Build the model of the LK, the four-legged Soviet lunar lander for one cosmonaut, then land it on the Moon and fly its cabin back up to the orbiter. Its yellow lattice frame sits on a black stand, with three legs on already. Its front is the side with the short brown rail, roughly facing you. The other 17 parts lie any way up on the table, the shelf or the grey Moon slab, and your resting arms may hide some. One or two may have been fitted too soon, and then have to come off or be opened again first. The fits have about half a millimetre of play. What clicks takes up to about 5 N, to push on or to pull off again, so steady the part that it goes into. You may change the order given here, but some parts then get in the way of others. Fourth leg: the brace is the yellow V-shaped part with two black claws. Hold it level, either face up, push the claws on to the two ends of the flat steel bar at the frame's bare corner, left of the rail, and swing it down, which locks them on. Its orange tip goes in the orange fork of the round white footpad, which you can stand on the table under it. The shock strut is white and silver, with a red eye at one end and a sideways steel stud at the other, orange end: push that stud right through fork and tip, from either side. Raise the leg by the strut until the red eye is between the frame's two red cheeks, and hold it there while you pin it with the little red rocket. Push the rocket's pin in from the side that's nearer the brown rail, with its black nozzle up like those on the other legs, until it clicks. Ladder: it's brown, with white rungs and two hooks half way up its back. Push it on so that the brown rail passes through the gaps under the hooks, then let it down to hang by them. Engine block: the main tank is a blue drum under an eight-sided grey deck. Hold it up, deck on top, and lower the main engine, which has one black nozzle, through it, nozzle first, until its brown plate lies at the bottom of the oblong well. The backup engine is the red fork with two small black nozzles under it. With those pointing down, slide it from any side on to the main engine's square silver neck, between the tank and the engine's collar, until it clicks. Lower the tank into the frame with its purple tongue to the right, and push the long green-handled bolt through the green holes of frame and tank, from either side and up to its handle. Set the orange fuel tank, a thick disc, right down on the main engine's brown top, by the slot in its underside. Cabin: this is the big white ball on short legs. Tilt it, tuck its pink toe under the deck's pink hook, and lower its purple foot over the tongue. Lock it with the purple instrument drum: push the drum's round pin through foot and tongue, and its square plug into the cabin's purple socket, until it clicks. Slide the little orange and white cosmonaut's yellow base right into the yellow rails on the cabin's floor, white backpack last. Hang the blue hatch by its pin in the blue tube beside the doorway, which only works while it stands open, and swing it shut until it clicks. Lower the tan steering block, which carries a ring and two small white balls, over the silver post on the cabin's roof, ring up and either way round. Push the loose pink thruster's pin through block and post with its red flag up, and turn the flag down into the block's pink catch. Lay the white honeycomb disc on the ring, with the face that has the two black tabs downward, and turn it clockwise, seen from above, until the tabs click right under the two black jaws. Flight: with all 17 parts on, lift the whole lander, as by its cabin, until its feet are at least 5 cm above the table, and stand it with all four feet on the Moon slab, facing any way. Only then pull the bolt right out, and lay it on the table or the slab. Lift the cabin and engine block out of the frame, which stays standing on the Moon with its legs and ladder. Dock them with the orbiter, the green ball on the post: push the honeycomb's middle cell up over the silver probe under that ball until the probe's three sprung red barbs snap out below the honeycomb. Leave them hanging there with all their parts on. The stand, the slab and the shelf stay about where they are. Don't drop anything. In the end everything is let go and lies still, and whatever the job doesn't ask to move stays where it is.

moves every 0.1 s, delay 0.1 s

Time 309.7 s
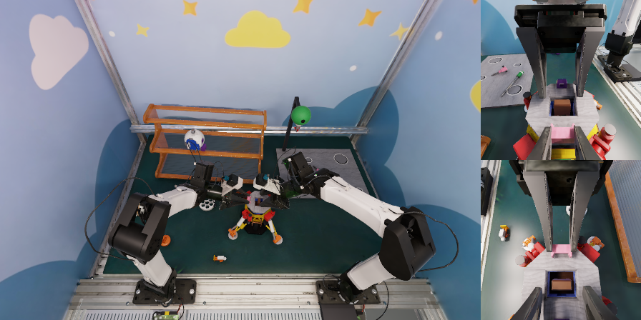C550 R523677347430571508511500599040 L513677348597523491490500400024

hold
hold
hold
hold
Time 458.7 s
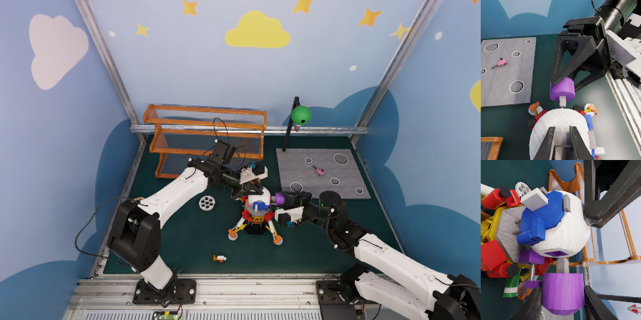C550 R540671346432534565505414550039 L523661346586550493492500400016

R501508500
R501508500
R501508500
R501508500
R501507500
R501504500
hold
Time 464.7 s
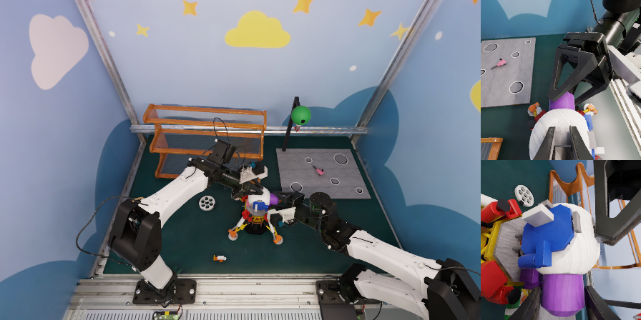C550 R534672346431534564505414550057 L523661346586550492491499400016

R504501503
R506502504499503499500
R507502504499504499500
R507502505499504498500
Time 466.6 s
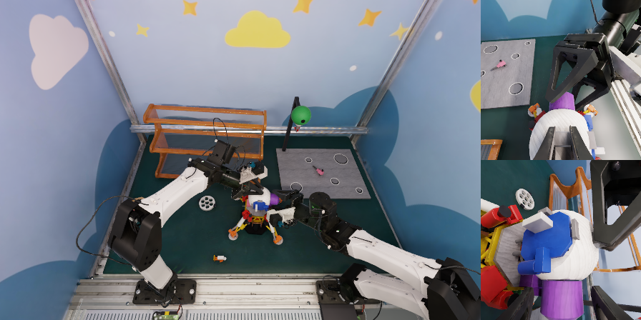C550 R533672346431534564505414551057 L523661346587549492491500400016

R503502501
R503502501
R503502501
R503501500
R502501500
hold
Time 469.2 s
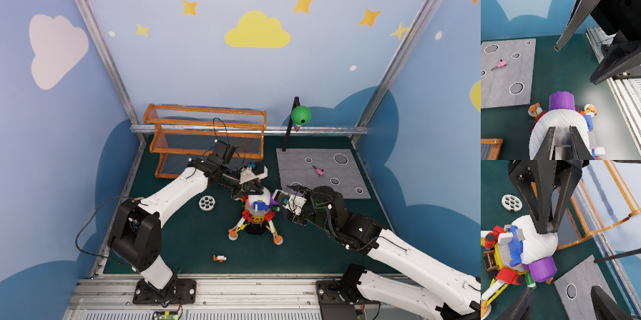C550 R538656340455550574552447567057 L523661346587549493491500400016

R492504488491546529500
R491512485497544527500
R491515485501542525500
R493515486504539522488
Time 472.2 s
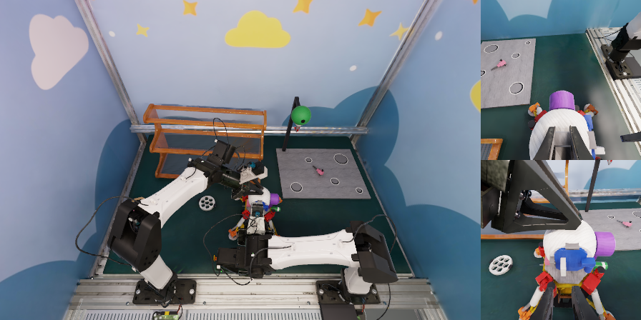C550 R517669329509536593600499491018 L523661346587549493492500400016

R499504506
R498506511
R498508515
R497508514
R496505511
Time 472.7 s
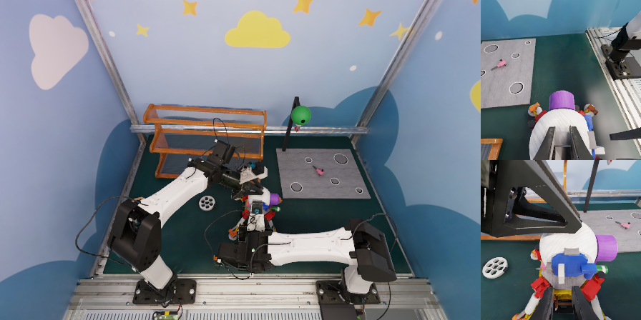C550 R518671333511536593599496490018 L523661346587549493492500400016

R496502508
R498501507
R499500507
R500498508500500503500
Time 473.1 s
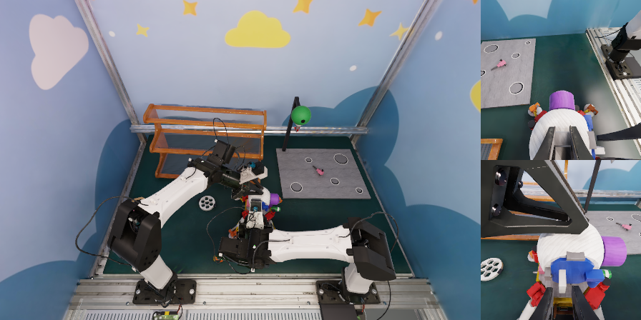C550 R519674335511536593599494490018 L523661346587549493492500400016

R499497506500500503500
R498497503500499503500
R497497500500499503500
R498497500500499503500
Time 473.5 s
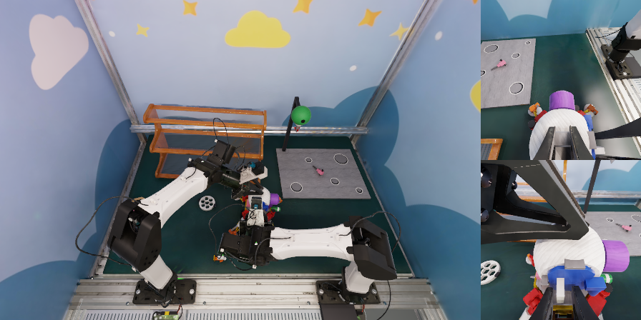C550 R519674337512536593599494490018 L523661346587549493492500400016

R498496500500499504500
R498496499500499504500
R498496499500499503500
R498495499500499503500
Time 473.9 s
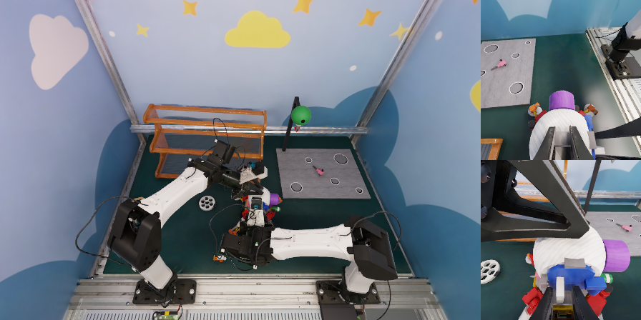C550 R519674337512536593599494490018 L523661346587549493492500400016

R498495500500499503500
R498496500500499503500
R498496499500500503500
R498496499500500503500
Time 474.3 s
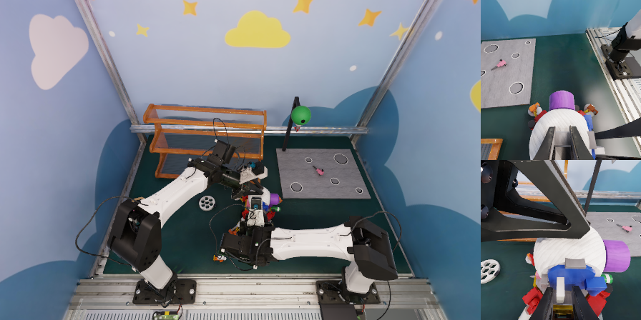C550 R519674337511536593599493490018 L523661346587549493492500400016

R498495499500500504500
R498495499500500504500
R498495500500500504500
R498495500500500504500
R498495499500500504500
R498495499500500504500
R498495500500500504500
R498495500500500504500
R498495500500500504500
R497495499500500504500
R498495500500500504500
R497495499500500504500
R498496500500500504500
R498495500500500504500
R498495500500500504500
R497496499500500504500
R498495500500500504500
R498495500500500504500
R498495500500500504500
R498495499500500504500
R498495499500500504500
R497496500500500503500
R497497500
R497497500
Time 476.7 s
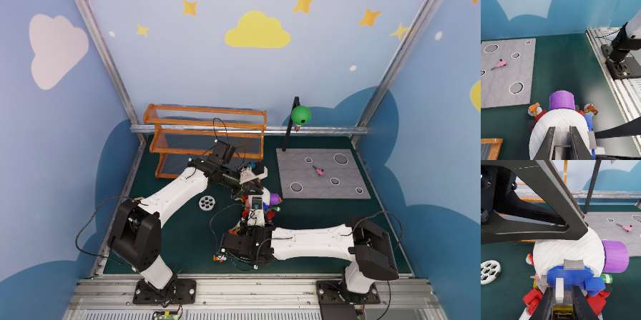C550 R519674337511535593599495490018 L523661346587549493492500400016

R497497500
R497497500
R497497500
R498498500
R498498499
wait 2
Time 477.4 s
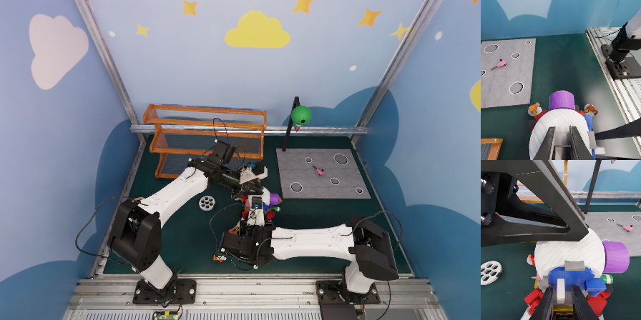C550 R519673337511535593599495490018 L523661346587549493492500400016

hold
hold
hold
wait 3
R500500500499499501482
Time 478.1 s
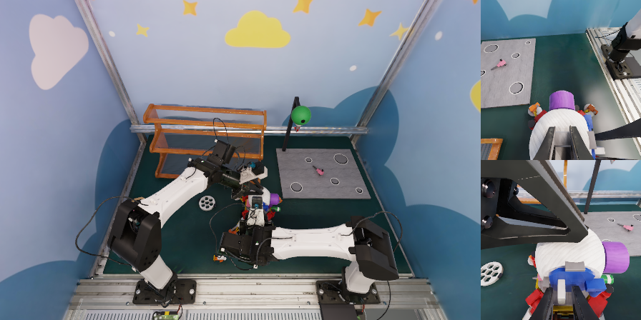C550 R519673337511535593599496490018 L523661346587549493492500400016

R500500500499499501482
R500501500499499500494
R501503500499499498494
R501503500500499498494
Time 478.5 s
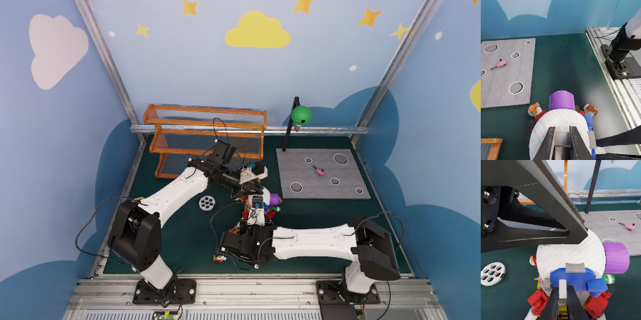C550 R518672337510536593599498490006 L523661346587549492491500400016

R501503500
R501503500
R501503500
R501503500
R501503500
R501503500
R501503500
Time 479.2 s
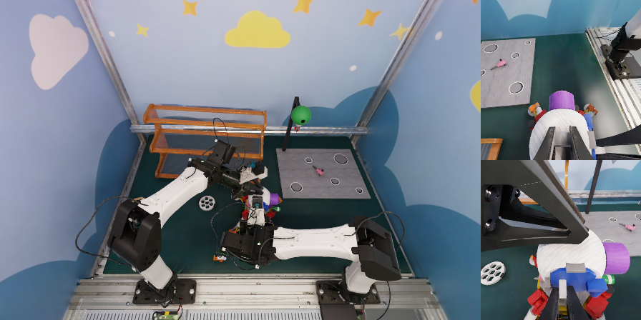C550 R518672337509536593600497491006 L523661346587549492492500400016

R501502500
R501502500
hold
R501502500
R501502500
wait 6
R497501498500497501494
R494500497500493502494
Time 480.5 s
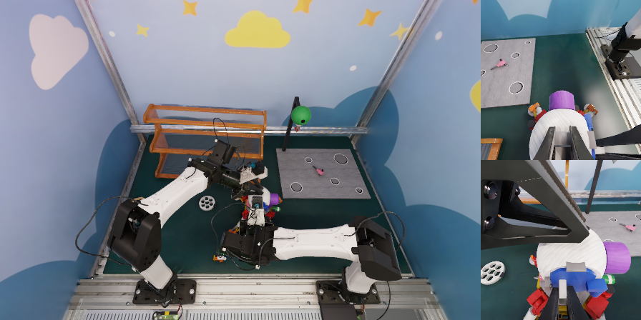C550 R518673337509535593600497491006 L523661346587550493492500400016

R491499496499490503494
R491499497499492503494
R493500496498492502494
R496501495499492501494
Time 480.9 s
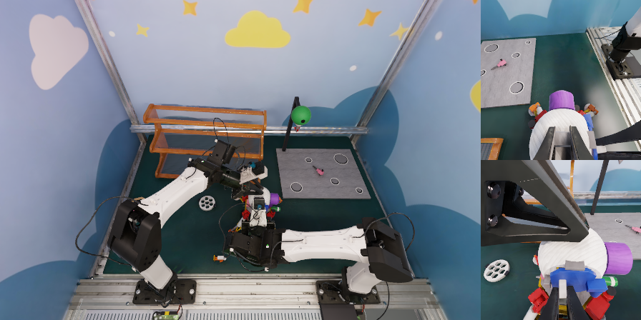C550 R519673337503534594600499497006 L523661346586550493492500400016

R498501494498491502494
R497501495498493501494
R496502496498495500494
R496502497498497499494
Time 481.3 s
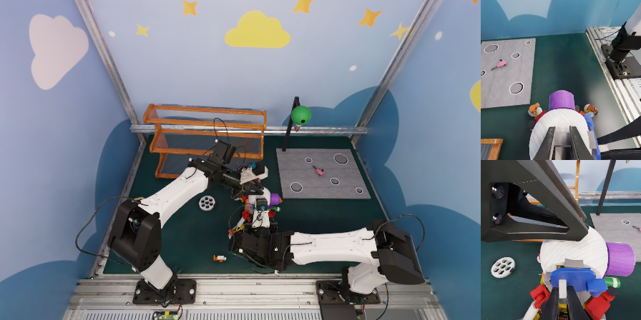C550 R519672336497535594600501503006 L523661346586550493491500400016

R496502497498497500494
R496502497498497500494
R496502497498498500494
R496502497
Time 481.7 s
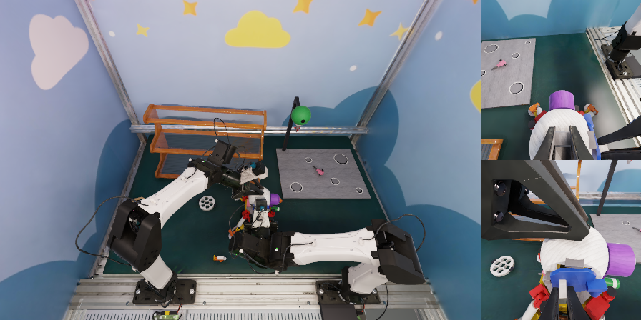C550 R519673336497534594600500503006 L523661346586550493491500400016

R496502497
R496502497
R496502497
R496502497
R497501497
R497501497
R497501497
R496502497
R494499496499490501494
R492496495500482502494
R493496494500477503494
R494497494501476501494
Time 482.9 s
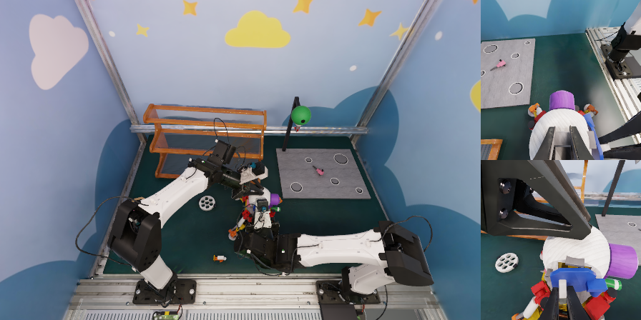C550 R519672334485535593599502515006 L523661346587549492491500400016

R495498494501476499494
R495499494502477499494
R495499493501476499494
R495500493502476499494
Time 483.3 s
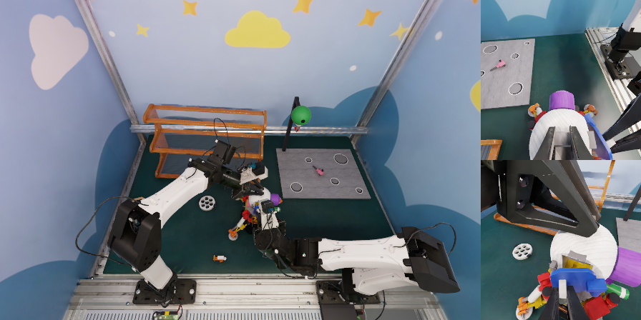C550 R520672332466535587593502536006 L523661346587549492491500400016

R495500492501475499494
R496500492501475499494
R496501491501475499494
R496501490502475499494
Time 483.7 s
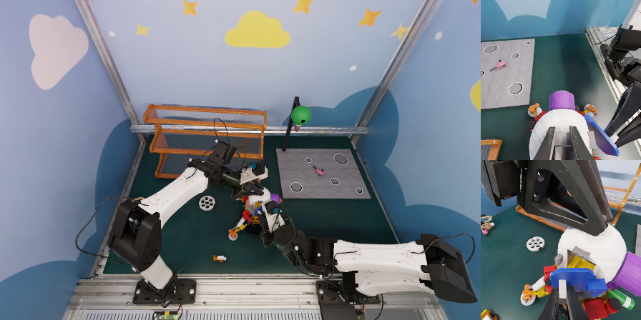C550 R521672331448535578584502555006 L523661346587549492491500400016

R496501490502475499494
R497501490502474500494
R497501489501474500494
R497501489502474500494
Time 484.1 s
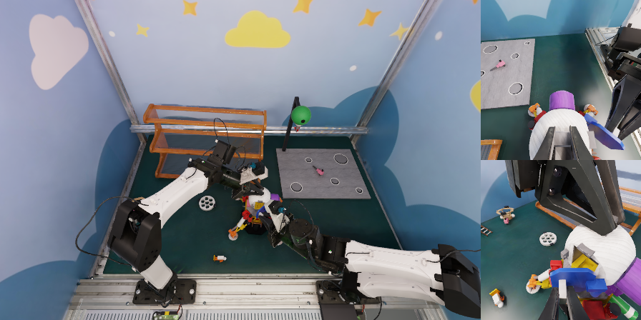C550 R522672329433535565570502571006 L523661346587549492491500400016

R498501488502474500494
R499501488502473500494
R500501488502473500494
R500501488502473500494
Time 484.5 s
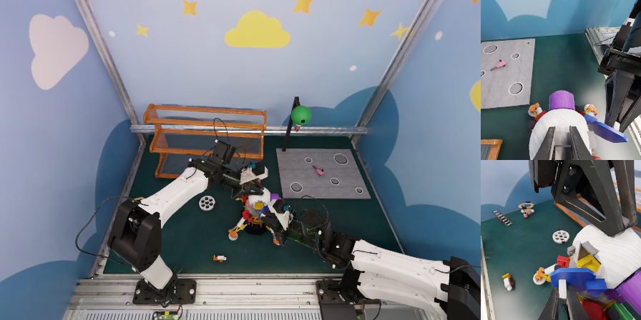C550 R523672329421535550554502584006 L523661346587549492491500400016

R500501487502474500494
R502502488503474500494
R502502489502474500494
R503502489502474500494
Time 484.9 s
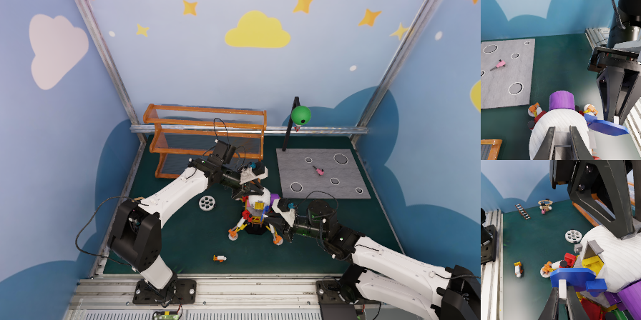C550 R525672328412534533536501593006 L523661346587549492491500400016

R503502489501474499494
R504503489500474499494
R505504490500474499494
R506504489500474500494
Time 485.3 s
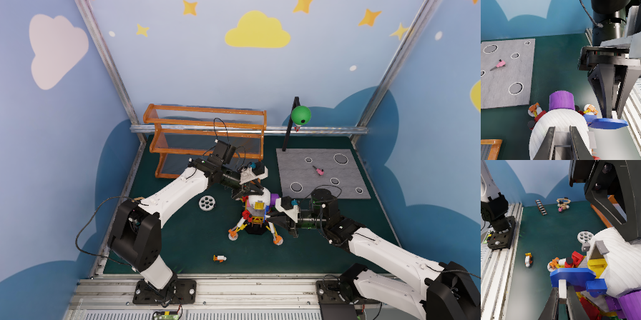C550 R527672328407534514515500599006 L523661346587549492491500400016

R507505489499475500494
R507505489499475500494
R508505488499476500494
R509505488498476500494
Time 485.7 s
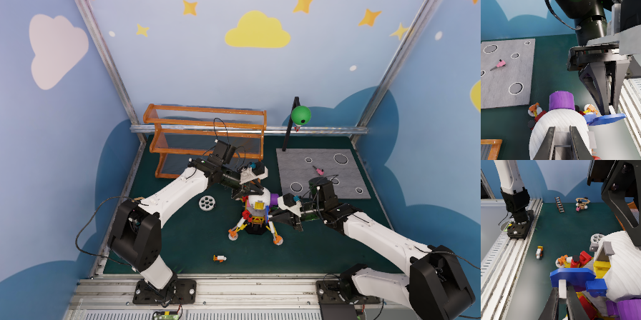C550 R529672328407535494494500600006 L523661346587549492491500400016

R509503488498476500494
R510502488498476501494
R508502490499481501494
R506501493499486502494
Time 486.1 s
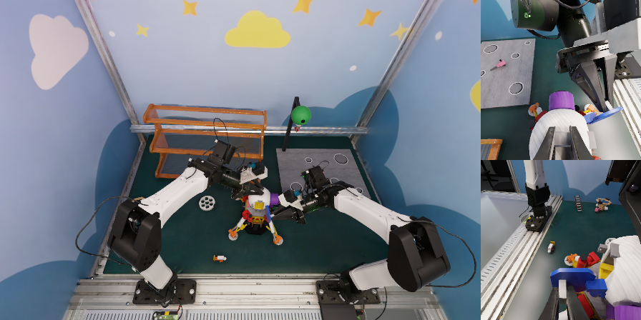C550 R531672328410536475473500596006 L523661346587549492491500400016

R504500496499490502494
R502499499498492502494
R501499502497493502494
R501499501497495502494
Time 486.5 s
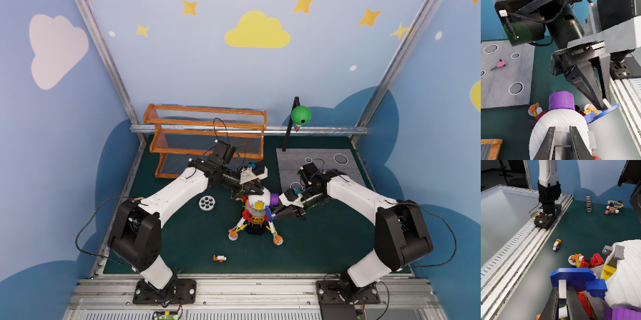C550 R532672328413537467465499594006 L523661346587549492491500400016

R500499501498497503494
R500499501499499503494
R500499501498500503494
R499499501497500502494
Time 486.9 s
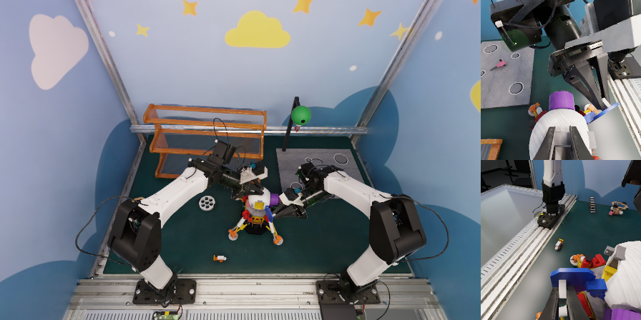C550 R532673328414536465462498593006 L523661346587549492491500400016

R499499501497500502494
R499499501497500502494
R499499501497500502494
R499499501497500502494
R499499501497500502494
R499498501497501502494
